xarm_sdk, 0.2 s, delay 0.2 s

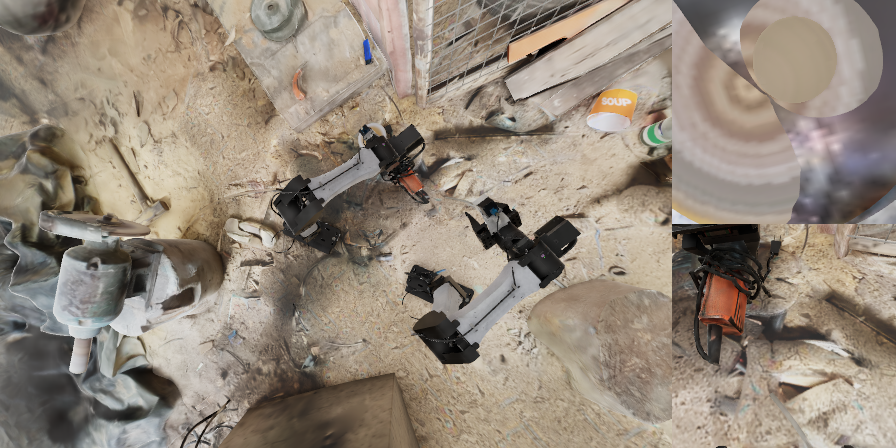R 251 -203 217, 36 68 -64, 88 -47 -1, 50. L 315 71 71, 16 6 -98, 89 -44 12, 54. Camera 167 -50 1118, -11 18 -98, 39 -90 -21
right.set_servo_cartesian([250.6, -203.2, 217.4, -178.9, -50.2, 61.1])
right.set_gripper_position(451)
left.set_servo_cartesian([314.8, 71.0, 70.6, 173.1, -7.4, 64.8])
left.set_gripper_position(485)

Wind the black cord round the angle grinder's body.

right.set_servo_cartesian([250.6, -203.2, 217.3, -179.0, -50.2, 61.1])
right.set_gripper_position(448)
left.set_servo_cartesian([301.4, 78.2, 70.9, 176.8, -7.7, 64.3])
left.set_gripper_position(121)
